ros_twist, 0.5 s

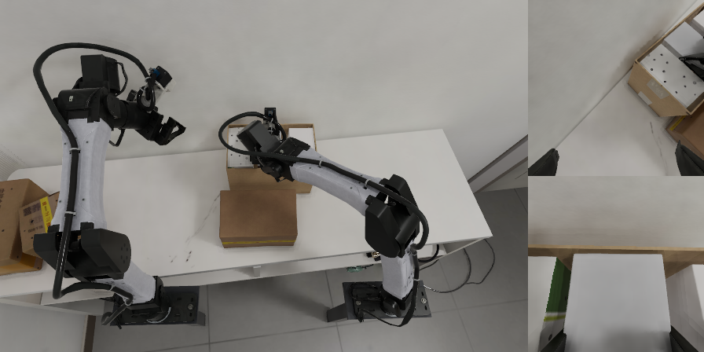R 414 5 161, 72 -2 -70, 0 -100 3, 65. L 396 258 309, 49 -44 -75, -66 -75 1, 91. Camera -83 45 920, 46 -3 -89, -3 -100 2

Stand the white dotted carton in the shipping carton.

right_twist: {linear: {x: 0.001, y: 0.000, z: 0.005}, angular: {x: 0.01, y: -0.01, z: 0.00}}
right_gripper: {position: 0.080}
left_twist: {linear: {x: 0.000, y: 0.000, z: 0.000}, angular: {x: 0.00, y: 0.00, z: 0.00}}
left_gripper: {position: 0.092}
